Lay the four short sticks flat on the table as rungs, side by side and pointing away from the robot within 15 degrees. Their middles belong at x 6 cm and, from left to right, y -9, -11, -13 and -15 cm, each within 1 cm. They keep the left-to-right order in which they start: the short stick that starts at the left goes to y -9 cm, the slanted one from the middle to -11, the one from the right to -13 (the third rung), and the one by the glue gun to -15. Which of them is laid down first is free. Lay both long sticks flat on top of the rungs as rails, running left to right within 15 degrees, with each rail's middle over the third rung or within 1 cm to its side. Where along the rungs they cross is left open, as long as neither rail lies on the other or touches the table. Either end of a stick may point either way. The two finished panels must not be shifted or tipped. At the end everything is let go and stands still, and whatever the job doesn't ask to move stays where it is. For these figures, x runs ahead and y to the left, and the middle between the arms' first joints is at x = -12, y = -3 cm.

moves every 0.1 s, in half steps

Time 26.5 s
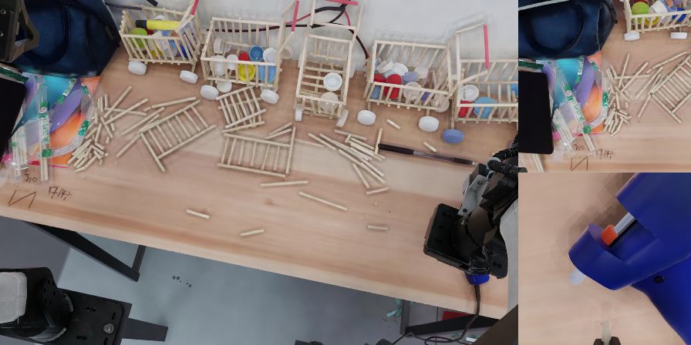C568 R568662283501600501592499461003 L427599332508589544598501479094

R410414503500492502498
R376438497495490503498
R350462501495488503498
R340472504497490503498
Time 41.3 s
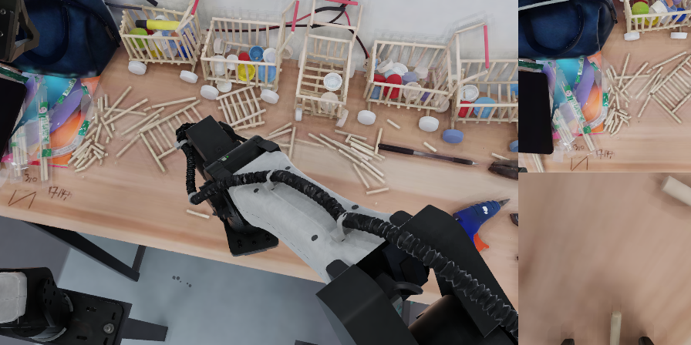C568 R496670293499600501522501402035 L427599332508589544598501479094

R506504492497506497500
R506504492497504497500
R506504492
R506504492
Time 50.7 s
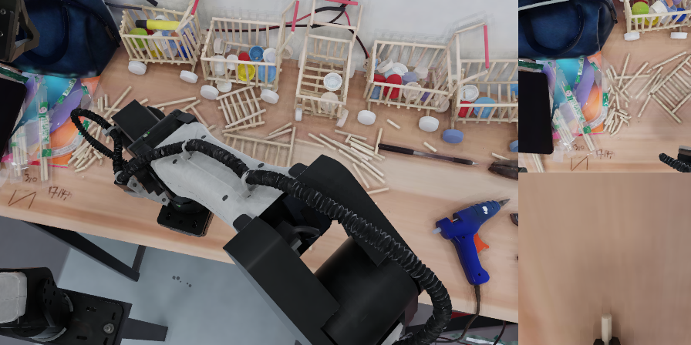C568 R477670299501600500529500596003 L427599332508589544598501479094

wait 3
R502460500
R502420500
R510398498500514500498
R518384498502526501498
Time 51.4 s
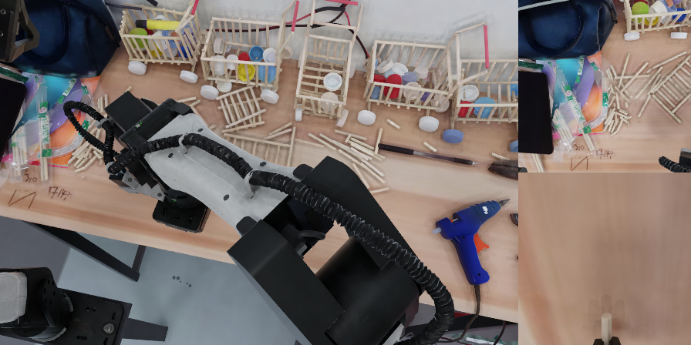C568 R476664300502600499530500595003 L427599332508589544598501479094

R544398485502554501498
R565414480502580501498
R583438476502610501498
R600458470500630500498
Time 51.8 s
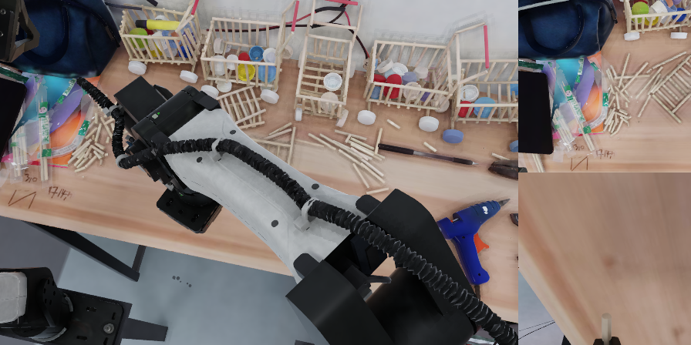C568 R484655297500600501560499580003 L427599332508589544598501479094

R603474467498642499498
R600480470500648500498
R588492474502642501498
R581504476502636501498
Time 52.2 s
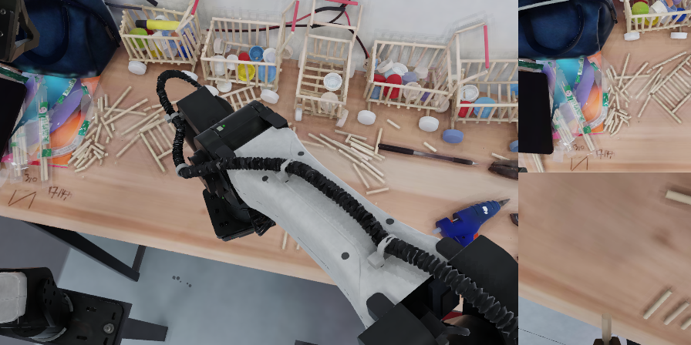C568 R499655291503600497597498526003 L427599332508589544598501479094

R558522486505610503498
R538534497507588504498
R518538506510558506498
R503536514512536507498
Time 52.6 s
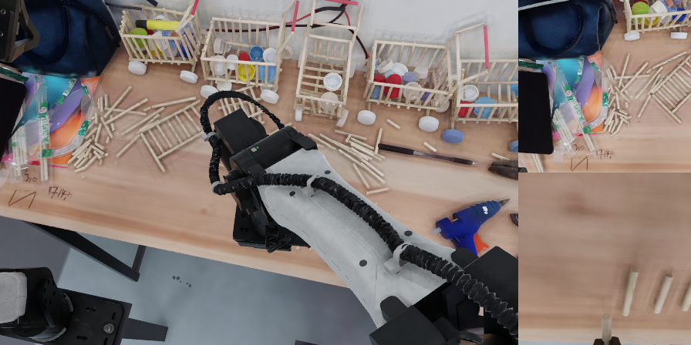C568 R506663288504600495599495488003 L427599332508589544598501479094

R496528519512522507498
R496526519512516505498
R498520517507512504498
R499516513505512505498
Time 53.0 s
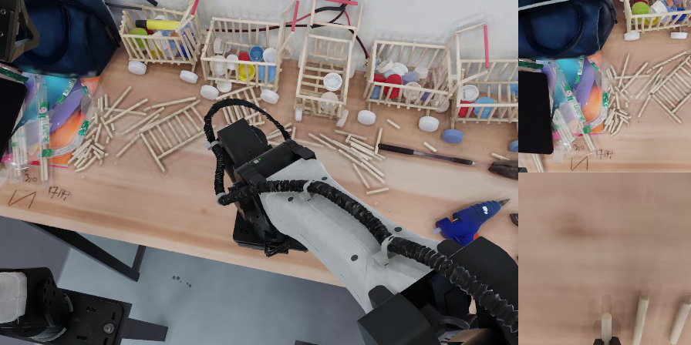C568 R505668289502600498599498484003 L427599332508589544598501479094

R500510510505510505498
R502506508505510503498
R502502508503510503498
R502498508502510501498
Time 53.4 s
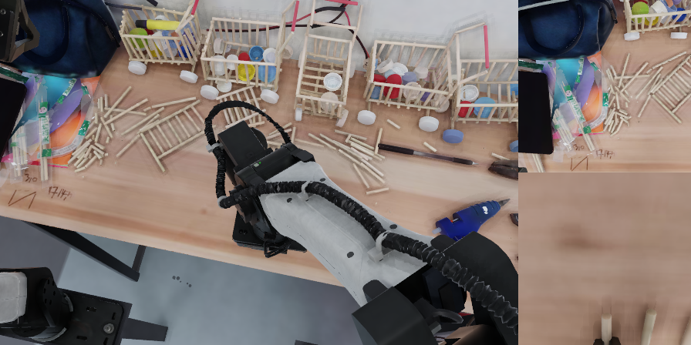C568 R505670289501600499599499484003 L427599332508589544598501479094

R503496505500510502498
R503496503500510502498
R503494503500508502498
R503494503500508502498
R503494505502508501498
R503494505502508501498
R503494505500508502498
R503494505501510504498
R503494503500508502498
R503494505502508501498
R505494505502508501498
R503494505500508502514
R503494503500508502510
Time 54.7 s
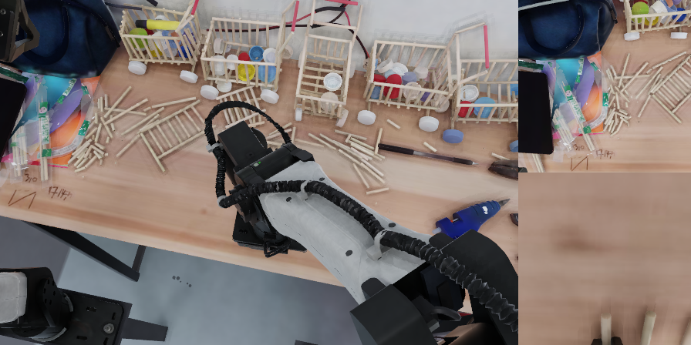C568 R505670289502600499599498484009 L427599332508589544598501479094

R503494505503508503507
R503494505503508503500
R503494505503508503500
R503494503500508502500
R503454503502508501500
R503412505502508501500
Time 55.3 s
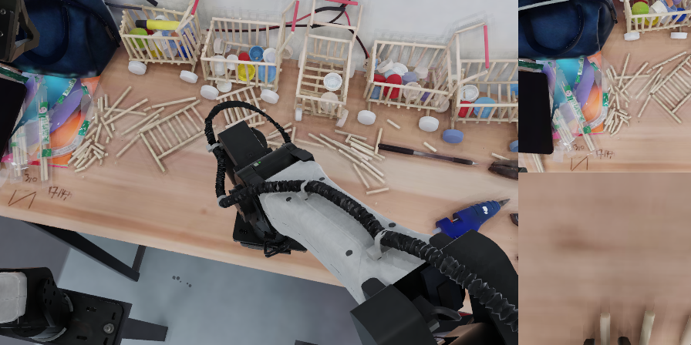C568 R505669289502600498599498484013 L427599332508589544598501479094

R509390510503498503500
R516380515503486505500
R536408512500456502523
R552434510496432499523
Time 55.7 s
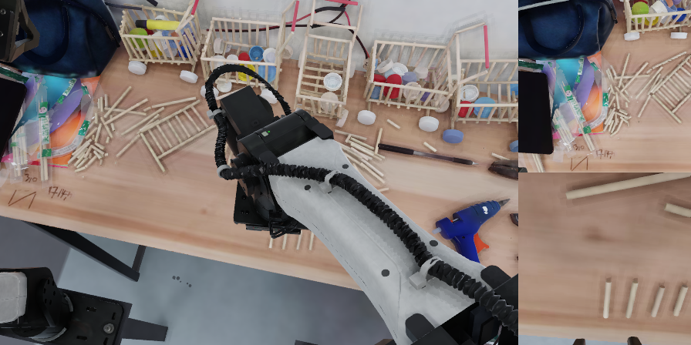C568 R507656294500600501600500494029 L427599332508589544598501479094

R562456518495404497512
R564462528498384500500
R562472536500368502500
R561480539500360502500
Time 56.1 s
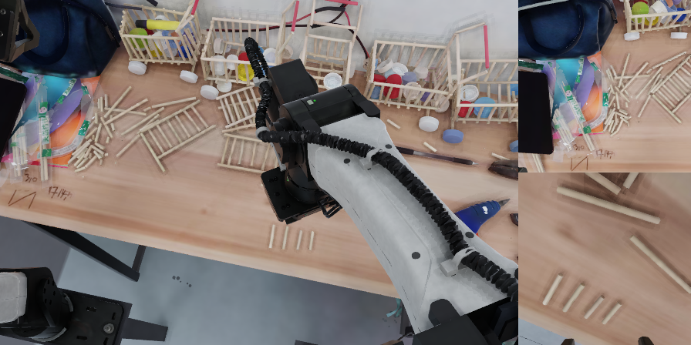C568 R517653299501600500589499545035 L427599332508589544598501479094

R554500536500364500500
R550512537500372502500
R539530532502396501500
R528544532505420503500
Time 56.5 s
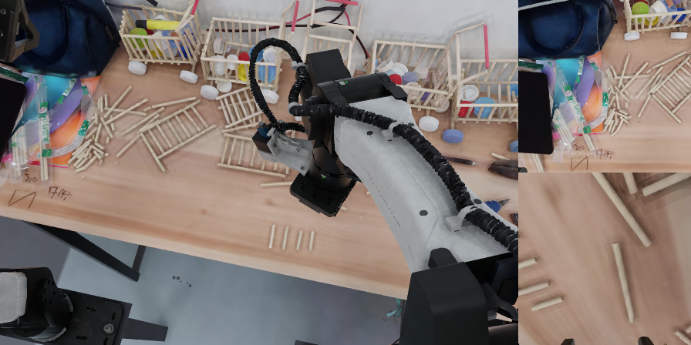C568 R524657303501600497551502586035 L427599332508589544598501479094

R516552523507448502500
R512556514505470503500
R508546515507486502500
R506536515507496502500
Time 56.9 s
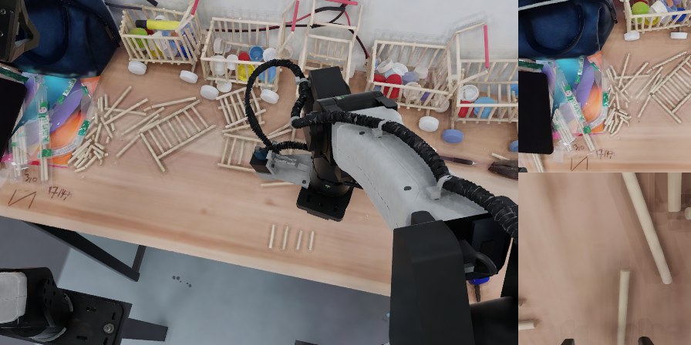C568 R525667303502600497535503594035 L427599332508589544598501479094

R506524515509500502500
R505516513507502502500
R507510511505502503500
R506506509
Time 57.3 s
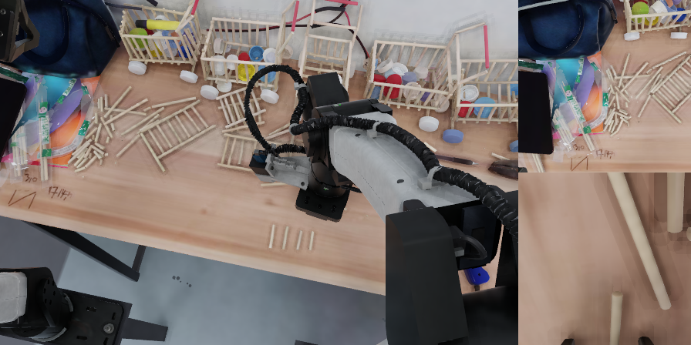C568 R525670304501600499534501594035 L427599332508589544598501479094

R507502504
R507502504
R507502504
R507502504
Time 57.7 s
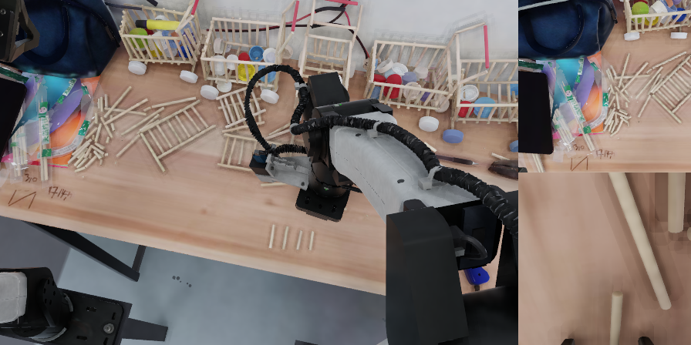C568 R525670304501600499533501594035 L427599332508589544598501479094

R507502502
R507502502
R508502500
R508502500
R508502500
R508502500
R508502500
R508502500
R508502500
R508502500502504500465
R508502500502504500465
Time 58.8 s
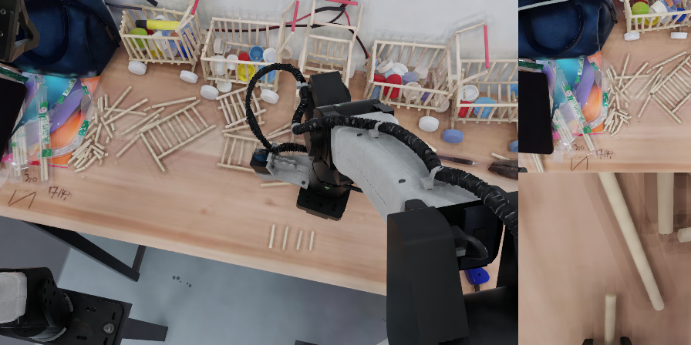C568 R525670305500600500533500594009 L427599332508589544598501479094

R508502498500504500486
R510496498
R508496498
R507496496
R507456496
R507414496
R500392490
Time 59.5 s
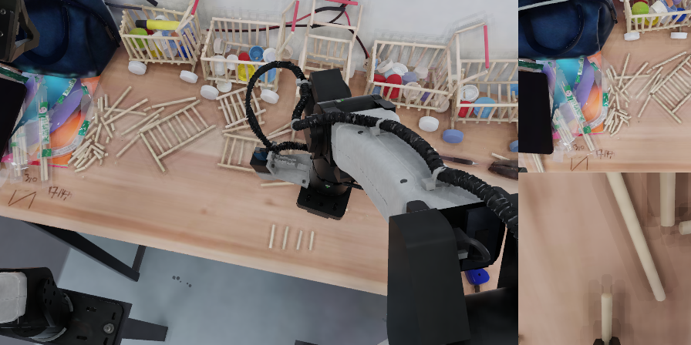C568 R525666305500600499533501594003 L427599332508589544598501479094

R492378485504500501498
R479402458502494500498
R468430436496490499498
R457466426496486499498
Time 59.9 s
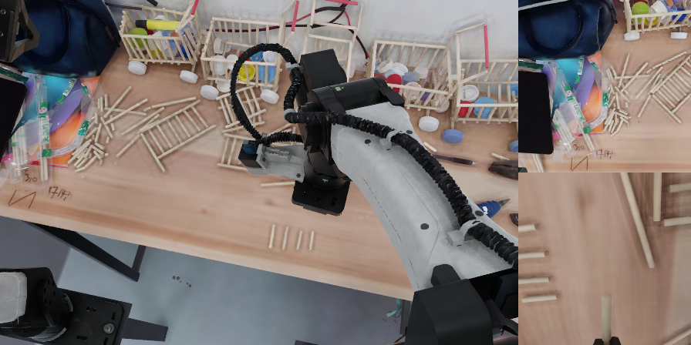C568 R520655302500600502527499596003 L427599332508589544598501479094

R459490425496488499498
R471518433496492499498
R480532451498496499498
R489534478
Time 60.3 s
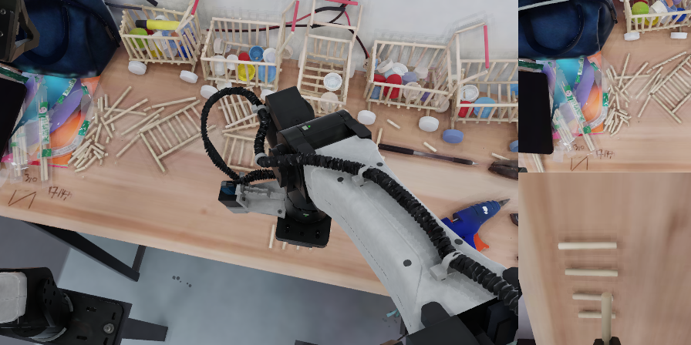C568 R516660291502600496518504598003 L427599332508589544598501479094

R491532498509504502498
R494526510511506503498
R495524512509506504498
R497518511507506502498
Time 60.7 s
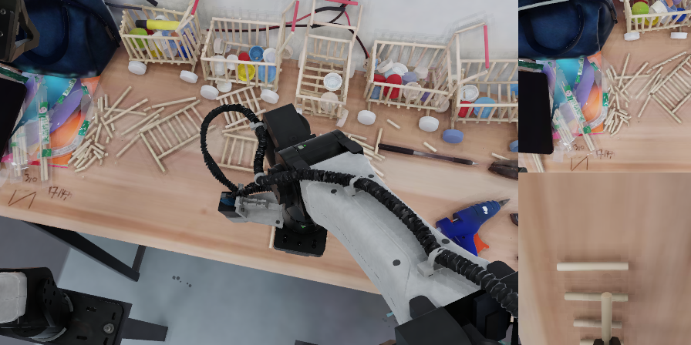C568 R515665291501600498518502598003 L427599332508589544598501479094

R496514509504506501498
R498508507504506501498
R499504504504506501498
R498500500502506501498
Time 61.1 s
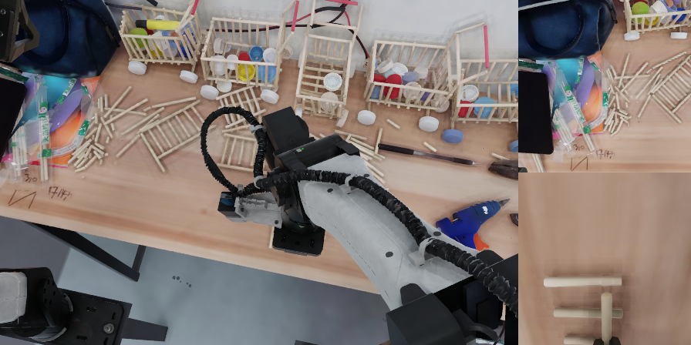C568 R515668292501600499518501598003 L427599332508589544598501479094

R500496500502506500498
R500496500502506500498
R500496500
R500496498
R500496498
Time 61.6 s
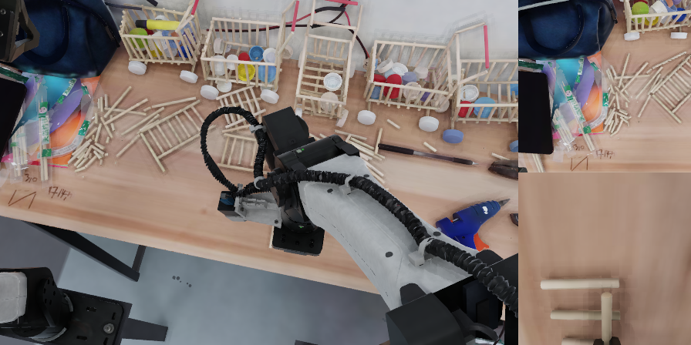C568 R515668292500600500518500598003 L427599332508589544598501479094

R501496498
R501496498
R501496498
R501496498
R501496498
R501496498
R501496498
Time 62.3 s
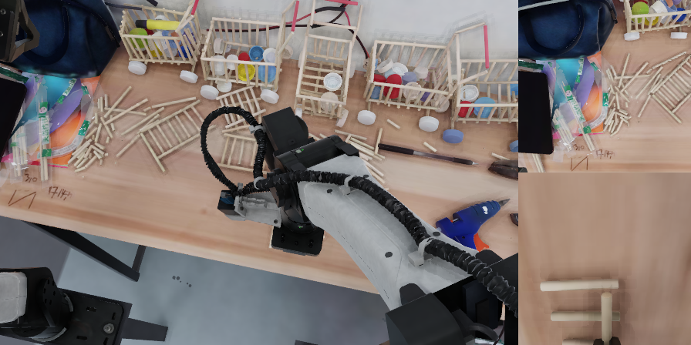C568 R514668292500600500520500598003 L427599332508589544598501479094

R501496498
R501496498
R502496500500500500514
R502496500500500500509
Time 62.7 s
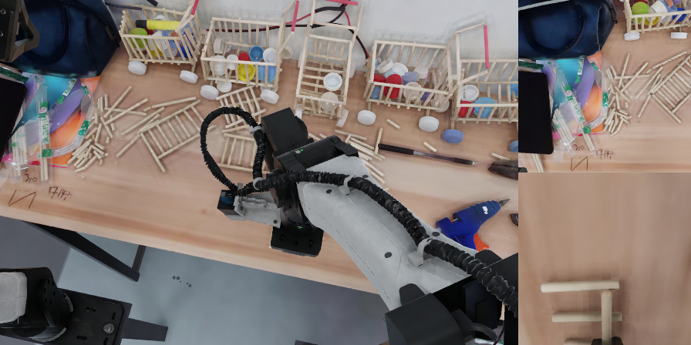C568 R514668292500600500521500598009 L427599332508589544598501479094

R502496500500500500505
R502496500
R502494500
R502494500
R502496500
R502454500
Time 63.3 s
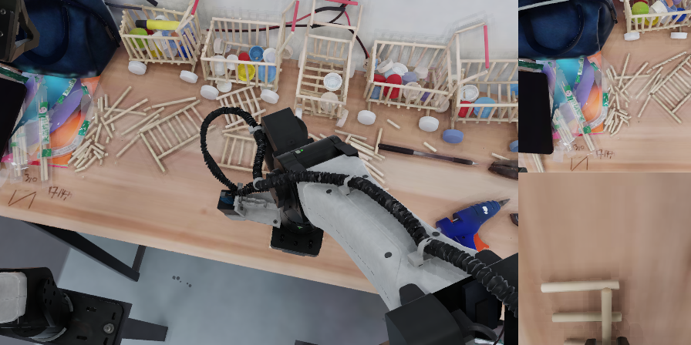C568 R514668292501600499521501598011 L427599332508589544598501479094

R502412500
R502392516502494501500
R504392532502490501500
R511426547498480499515
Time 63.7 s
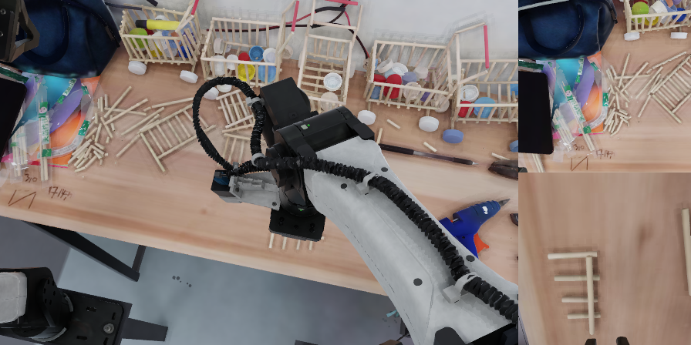C568 R513653296499600504519497598015 L427599332508589544598501479094

R520452559493470496515
R522494573491462496508
R521524579493456496500
R516548568495460497500
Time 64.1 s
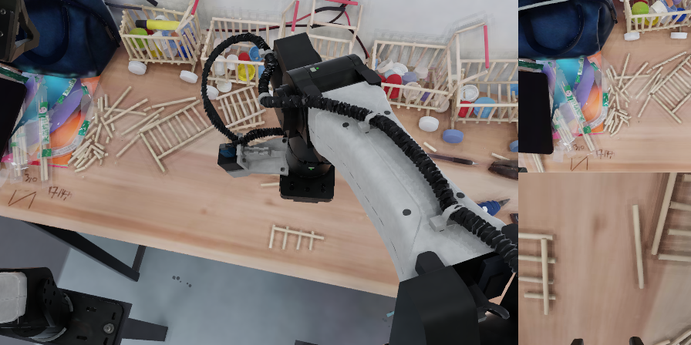C568 R516653306501600499506501600025 L427599332508589544598501479094

R511556563500464500500
R504552552505474503500
R502548543509482502500
R501538531509488502500
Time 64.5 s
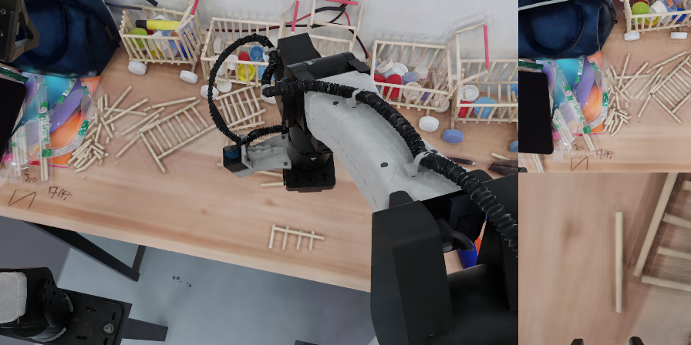C568 R517660311501600499495501600025 L427599332508589544598501479094

R502536518504492501500
R504528516502494500500
R503520514
R505514511
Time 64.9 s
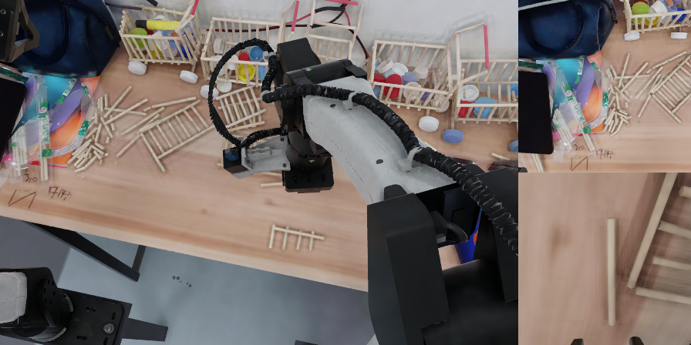C568 R516662312500600500495500600025 L427599332508589544598501479094

R504514507
R504514507
R504514507
R505514505
R505514505
R505514505
R505514505
R505512505
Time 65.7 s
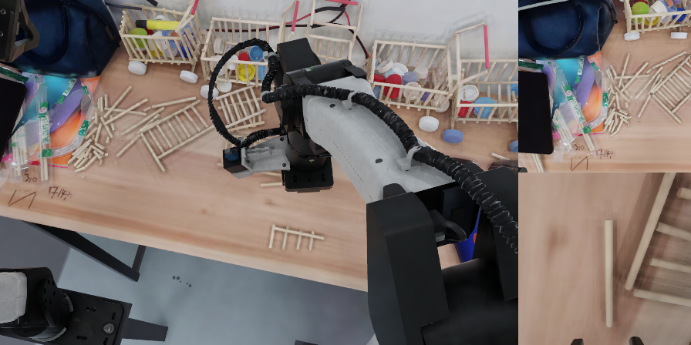C568 R516663312500600500494500600025 L427599332508589544598501479094

R505510505
R505506503
R503504503
R503504503
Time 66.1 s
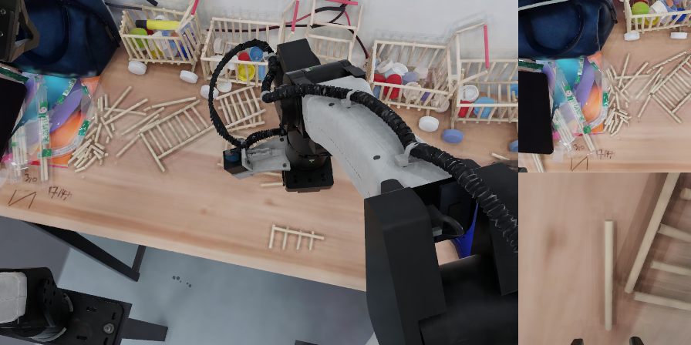C568 R516664313500600500493500600025 L427599332508589544598501479094

R503504503
R503504503
R503504503
R503504503
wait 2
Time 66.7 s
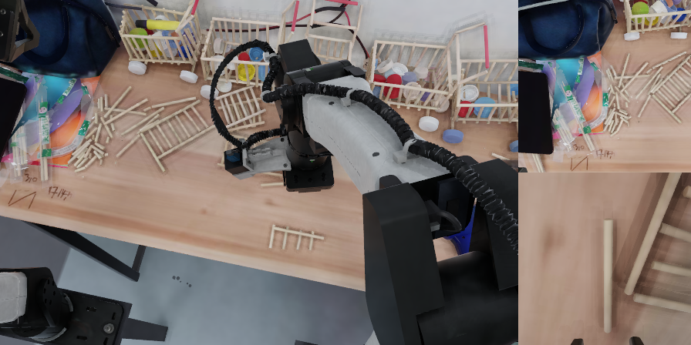C568 R517664313500600500492500600025 L427599332508589544598501479094

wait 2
R502508501
R504514501
R506520501
R506522499
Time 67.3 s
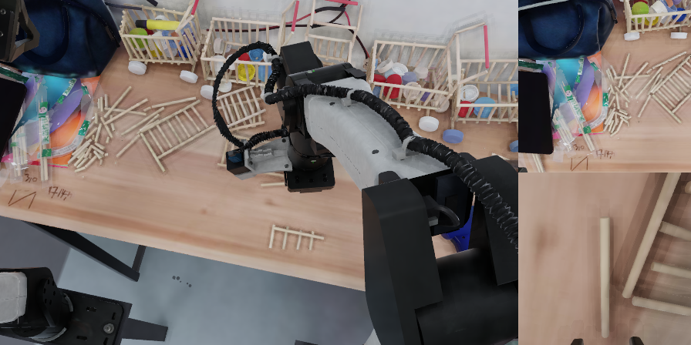C568 R517666313500600500493500600025 L427599332508589544598501479094

R504520499
R500520500
R500518500
R500514500
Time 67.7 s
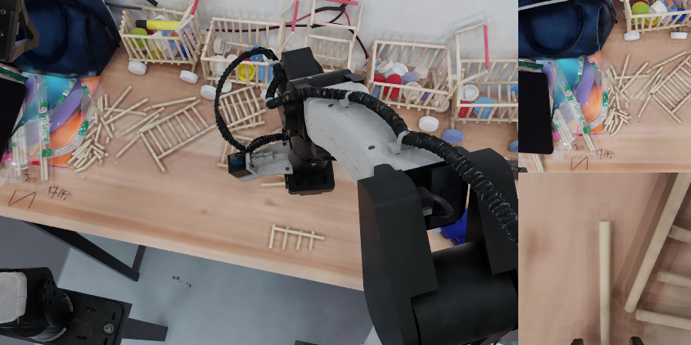C568 R518669313500600500493500600025 L427599332508589544598501479094

R500508500
hold
hold
R501502496
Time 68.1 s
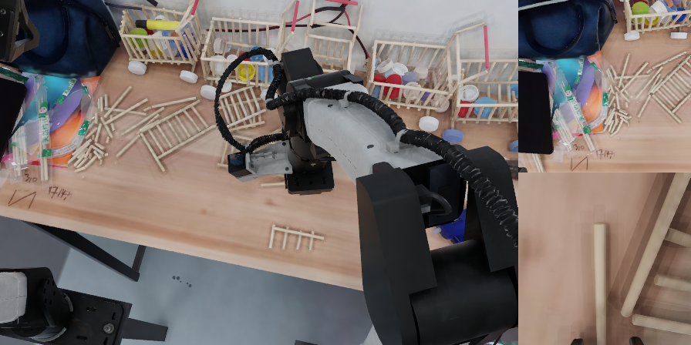C568 R518669314500600500492500600025 L427599332508589544598501479094

R501502496
R501502496
hold
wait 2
R500500498500498500487
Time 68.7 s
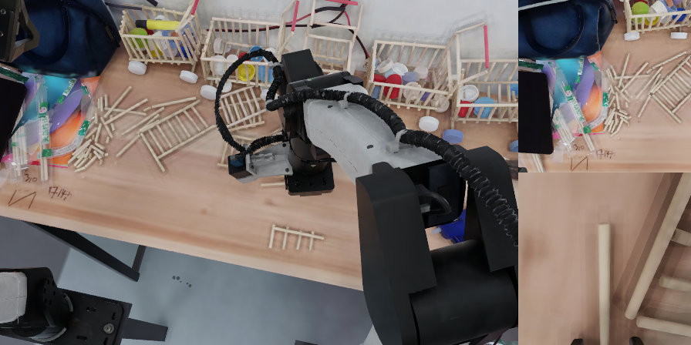C568 R518670313500600500492500600023 L427599332508589544598501479094

R500502498500498500487
R500502500500500500480
R500500500500500500486
hold
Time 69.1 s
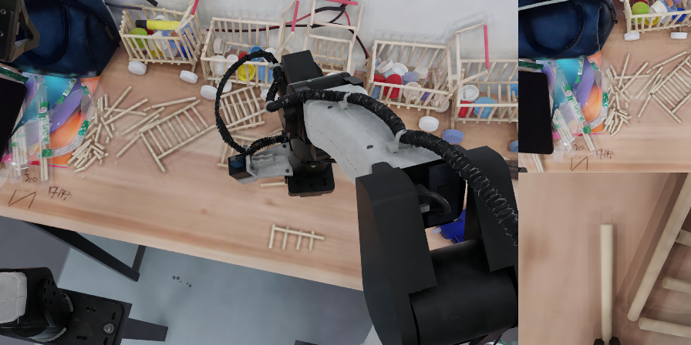C568 R518670313500600500492500600003 L427599332508589544598501479094

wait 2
R500458500
R500414500
R502392483500506500498
R503380468502510501498
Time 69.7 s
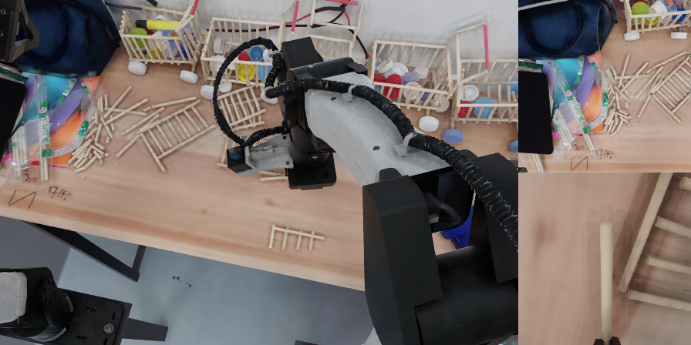C568 R518663313500600500492500600003 L427599332508589544598501479094

R510402423500522502498
R511428394498532500498
R514468373496540499498
R514498363494542499498
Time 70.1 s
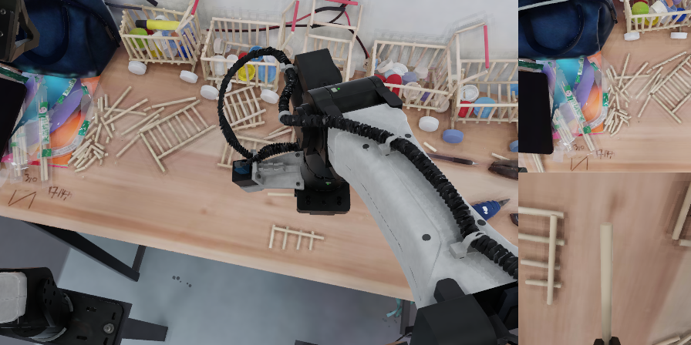C568 R521654299500600501505499600003 L427599332508589544598501479094

R508524389496536499498
R505536419500532500498
R499540461502522501498
R492538494509516502498
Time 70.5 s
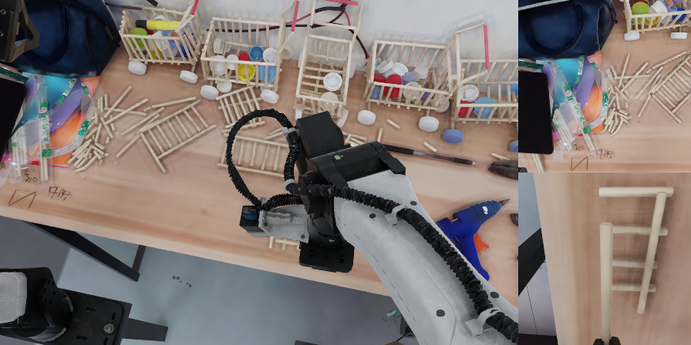C568 R523661284502600495517505598003 L427599332508589544598501479094

R489528513511510503498
R488526517511506503498
R489520515509504502498
R490516511507504502498
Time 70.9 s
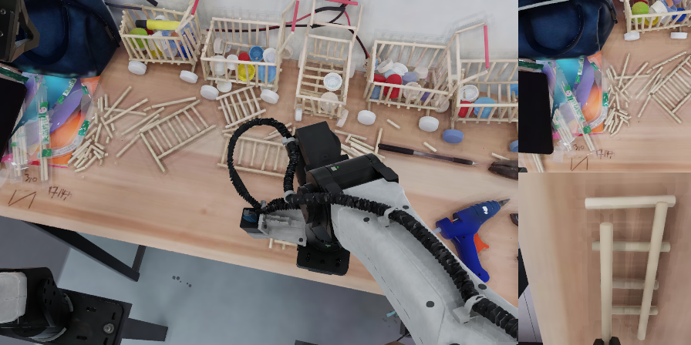C568 R522666285501600498519502598003 L427599332508589544598501479094

R490508511507504502498
R492506508505504503498
R493502506
R493500504
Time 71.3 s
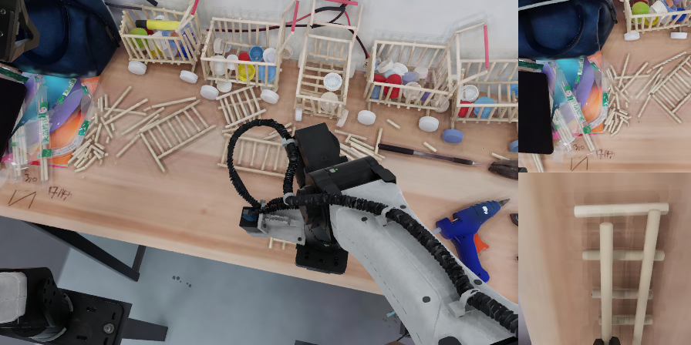C568 R522667286501600499519501598003 L427599332508589544598501479094

R494498501
R494498501
R494498501
R494498499
R494498501
R494498499
R494498501
R494498501
R494498501
R494498499
R494498499
R494498499502502500514
